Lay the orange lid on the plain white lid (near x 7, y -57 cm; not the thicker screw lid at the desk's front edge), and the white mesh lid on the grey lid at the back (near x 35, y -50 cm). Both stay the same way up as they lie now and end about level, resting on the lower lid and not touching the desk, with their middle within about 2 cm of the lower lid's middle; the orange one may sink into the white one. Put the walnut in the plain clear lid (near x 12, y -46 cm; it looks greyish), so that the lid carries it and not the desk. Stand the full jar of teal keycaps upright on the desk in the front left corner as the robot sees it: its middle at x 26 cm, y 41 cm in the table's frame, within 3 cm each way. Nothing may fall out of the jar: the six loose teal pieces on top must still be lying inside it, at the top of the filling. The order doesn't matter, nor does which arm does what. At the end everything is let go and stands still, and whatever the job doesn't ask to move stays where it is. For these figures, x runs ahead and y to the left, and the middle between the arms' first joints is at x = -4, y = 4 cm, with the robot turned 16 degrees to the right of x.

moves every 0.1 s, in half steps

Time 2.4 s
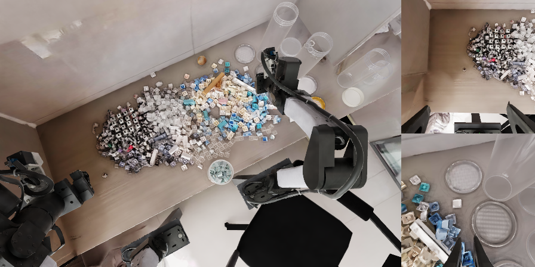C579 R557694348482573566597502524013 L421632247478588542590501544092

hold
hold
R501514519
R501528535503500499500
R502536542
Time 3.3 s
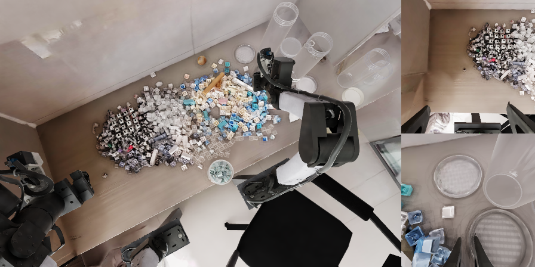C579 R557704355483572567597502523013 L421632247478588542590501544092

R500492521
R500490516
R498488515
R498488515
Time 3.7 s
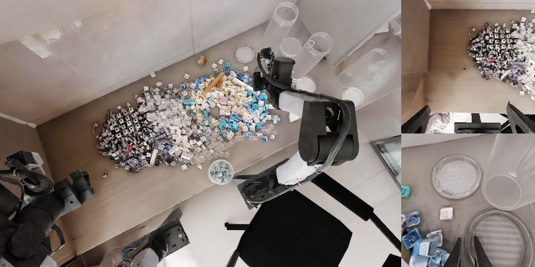C579 R558704355483572567597502523013 L421632247478588542590501544092

R498488515
R498488512
R498490508
R498494503
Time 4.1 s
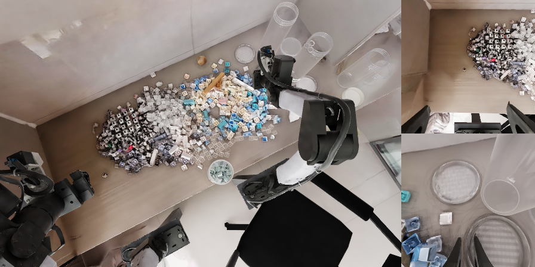C579 R558703357483571568597502523013 L421632247478588542590501544092

R499496502
hold
hold
R498508499498500499500
R497518496497500498500
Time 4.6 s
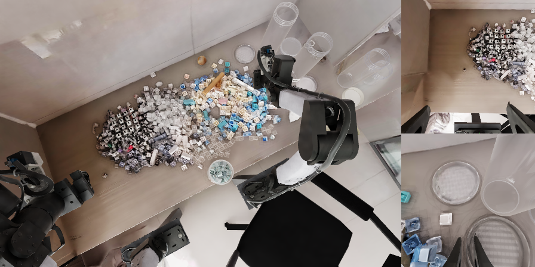C579 R558704357483571568597502523013 L421632247478588542590501544092

R498522495494500499500
R501524494494500499500
R500518496
R498518495
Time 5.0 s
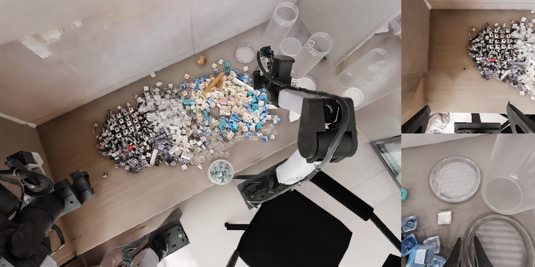C579 R558705357483572567597502523013 L421632247478588542590501544092

R499518493
R499518493
R500516491494500499495
R500516491494500499495
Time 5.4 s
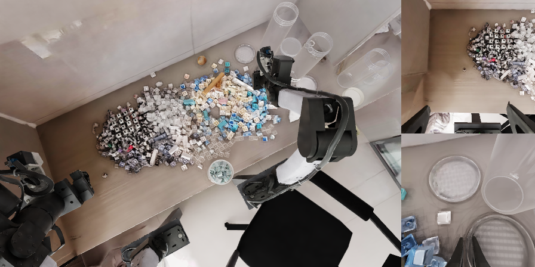C579 R558706357483573566597502523007 L421632247478588542590501544092

R499514493496500500493
R500510496498500499495
R501510494
R501510494
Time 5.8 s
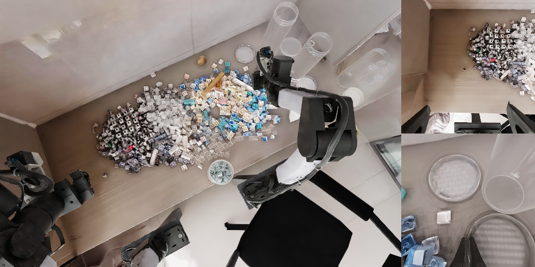C579 R558706357483573566597502523003 L421632247478588542590501544092

R501510494
R500490496503500499498
R501468498507500499498
R499452497512500500498
R499434497516500500498
R491420492516500500498
R480414491514502499498
R460426485509502500498
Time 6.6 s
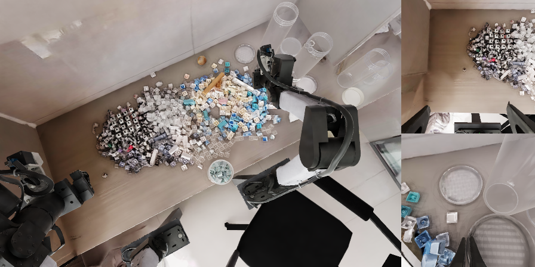C579 R555699355482571568597501524003 L421632247478588542590501544092

R445436483504506500498
R427450496502508501498
R415454512503510502498
R423450551506510501498
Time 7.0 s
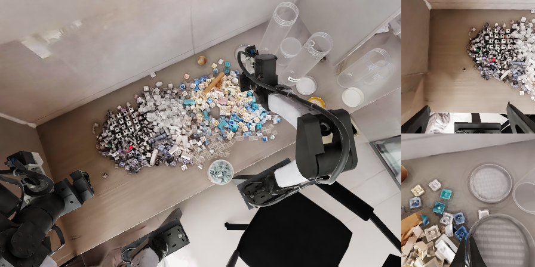C579 R541697353481575564596501527003 L421632247478588542590501544092

R436456577505510503498
R463470587503508502498
R478472584506506501498
R490468559508506502498
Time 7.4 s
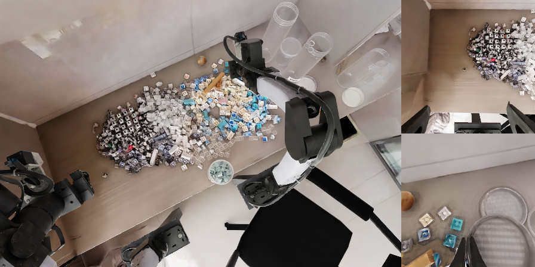C579 R534696364482576563597502526003 L421632247478588542590501544092

R497466535508506502498
R499468518508504502498
R500470516508504502498
R500472516508504502498
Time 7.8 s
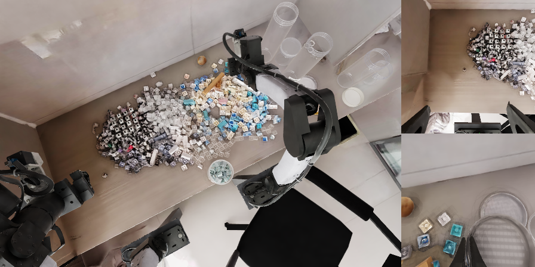C579 R534696366482575563597502525003 L421632247478588542590501544092

R500472516508504502498
R499474513508504502498
R500480509506504501498
R500484504
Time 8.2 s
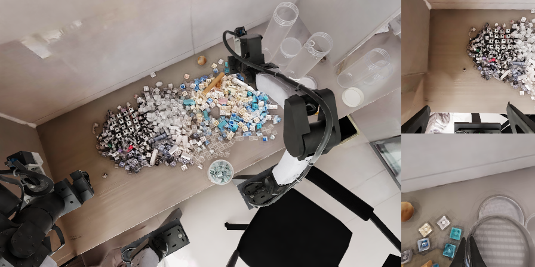C579 R534695367483574565597502524003 L421632247478588542590501544092

R500484504
R498486503
R496486503
R497488501
R497488501
R497490501
R497490501
R497490501
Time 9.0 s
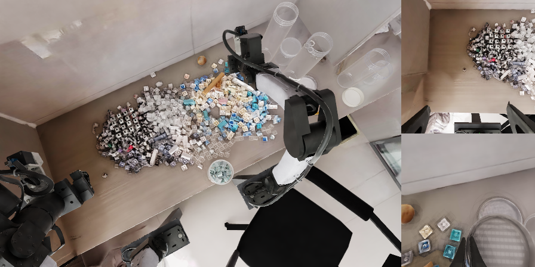C579 R534693367483574566597502523003 L421632247478588542590501544092

R500494500
hold
hold
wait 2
R502500522
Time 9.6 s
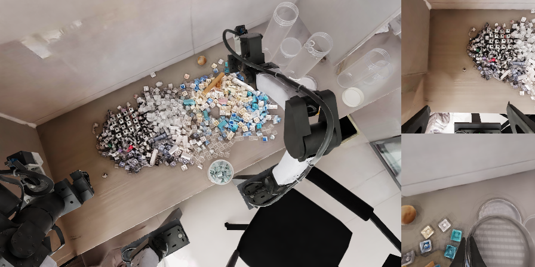C579 R534693367483573566597502523003 L421632247478588542590501544092

R502500545
R510520556
R520564550490498497498
R531604527484498496498
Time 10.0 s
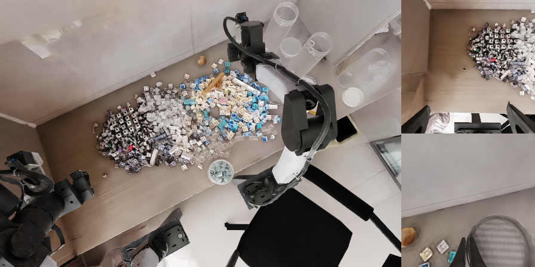C579 R534689377483569570598501522003 L421632247478588542590501544092

R530608512486498497498
R518592501488496498498
R511586492488496498498
R508580486486496497498
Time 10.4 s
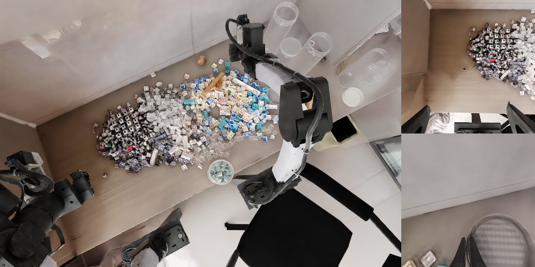C579 R536694381484568571598501521003 L421633247478588542590501544092

R511574481483496497498
R510570478483496497498
R510568478483496497498
R512568479483496497498
R512568479483496497498
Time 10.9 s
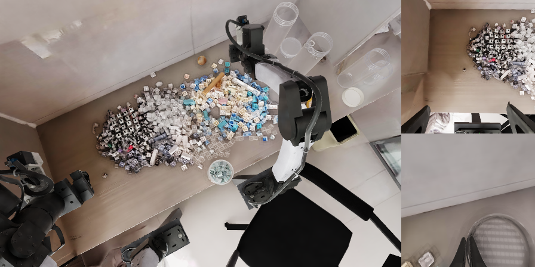C579 R536696381483569570598501522003 L421633247478588542590501544092

R509560480486496497498
R505542482489498499498
R501520489
R500506496
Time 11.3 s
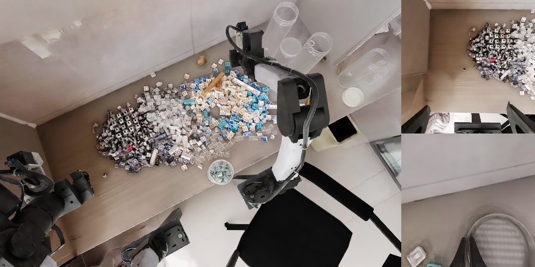C579 R537702378483573566597502523003 L421633247478588542590501544092

R501504498
hold
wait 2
R501502498500500500520
R501502498500500500520
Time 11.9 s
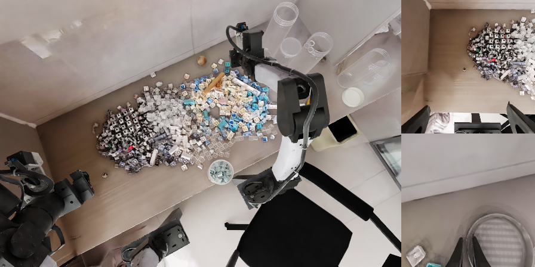C579 R537703378483573566597502523009 L421633247478588542590501544092

R500500500500500500513
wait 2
R501496503
R497476510509500500500
R495456518515500502500
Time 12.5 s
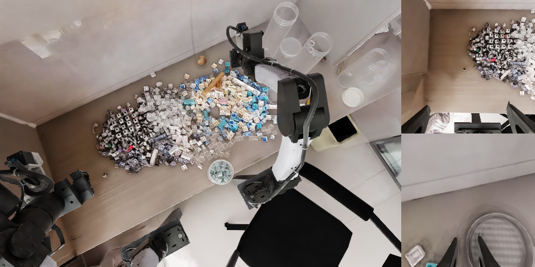C579 R537703378483573566597502523022 L421633247478588542590501544092

R486424520520502505532
R481398517523504504532
R446390490520514505514
R412386464518526505500
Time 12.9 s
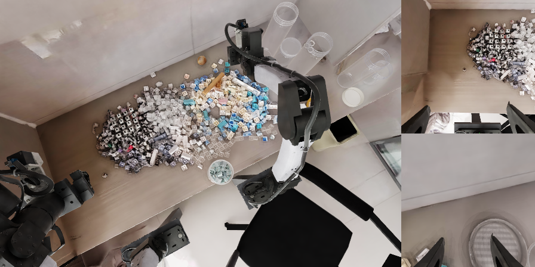C579 R533696378484570570598501522053 L421633247478588542590501544092

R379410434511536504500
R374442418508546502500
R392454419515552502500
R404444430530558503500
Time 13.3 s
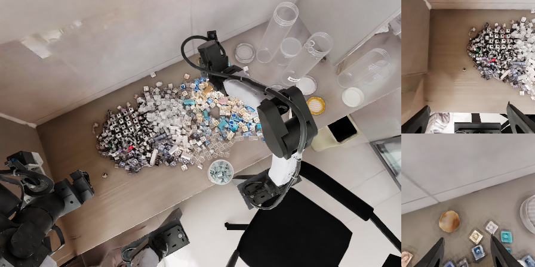C579 R509693362494571570599498510053 L421633247478588542590501544092

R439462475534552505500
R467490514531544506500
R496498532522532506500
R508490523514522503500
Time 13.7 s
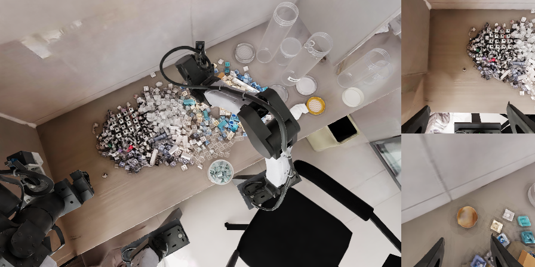C579 R503696360506565576600497495053 L421633247478588542590501544092

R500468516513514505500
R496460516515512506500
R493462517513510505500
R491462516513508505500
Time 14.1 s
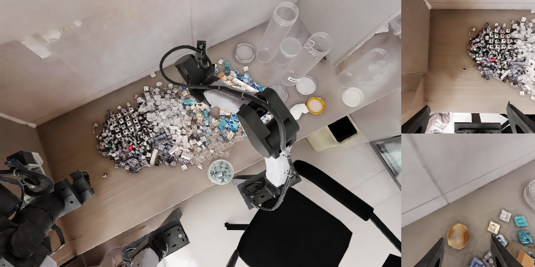C579 R503695361508563578600498491053 L421633247478588542590501544092

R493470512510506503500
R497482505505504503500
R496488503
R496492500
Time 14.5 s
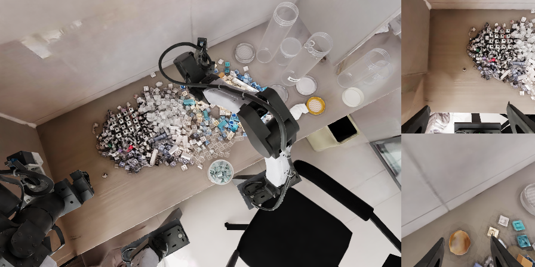C579 R503692362510560579599500488053 L421633247478588542590501544092

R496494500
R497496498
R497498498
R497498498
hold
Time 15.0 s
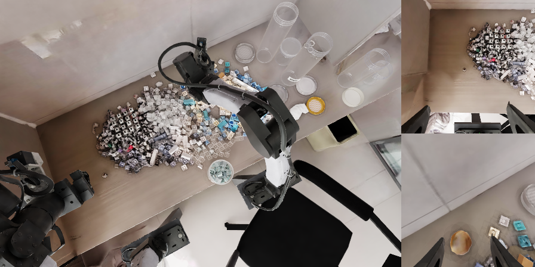C579 R503692362509560579599500488053 L421633247478588542590501544092

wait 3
R494508494493492501509
R491520492483486502509
R483536493476480502505
R479544500475478504500
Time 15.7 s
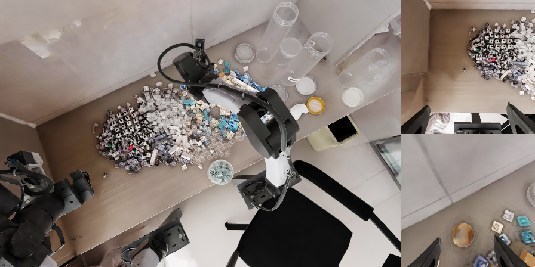C579 R501694361505566575600500494062 L421633247478588542590501544092

R483554509477482503500
R493572517479486500500
R501576514483490497500
R505566512489492496500
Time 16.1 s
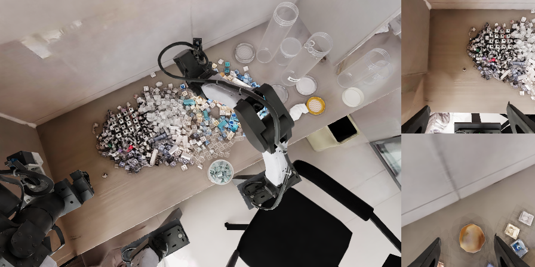C579 R498701362500571570600501499062 L421633247478588542590501544092

R506544510492494498500
R507530508496496500500
R508524507
R509526505
